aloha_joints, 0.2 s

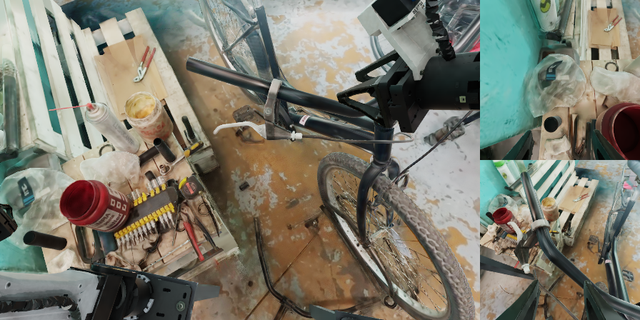R joints 6 80 74 -50 -43 -39, 324 -84 500, 34 72 -61, 87 -49 -8, 46. L joints 89 92 34 5 29 38, 88 572 280, 49 52 -70, 68 -73 -7, 60. Camera 58 2 827, 38 14 -91, 18 -98 -8
[1.547, 1.609, 0.592, 0.095, 0.498, 0.656, 0.64, 0.096, 1.400, 1.294, -0.866, -0.743, -0.679, 0.50]

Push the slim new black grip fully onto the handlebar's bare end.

[1.593, 1.792, 0.579, 0.371, 0.533, 0.616, 0.64, 0.135, 1.452, 1.292, -0.804, -0.845, -0.747, 0.50]
